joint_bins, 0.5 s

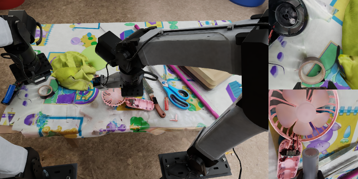R joints 43 90 59 -50 16 -45, 252 -61 76, 30 -10 -95, 95 -5 30, 18. L joints 1 91 60 -47 -7 -28, 316 256 71, 20 13 -97, 50 -87 -1, 37. Camera -84 0 556, 56 -11 -82, -12 -99 6

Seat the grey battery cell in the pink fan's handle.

113 137 134 110 115 137 0 128 128 128 128 128 128 0
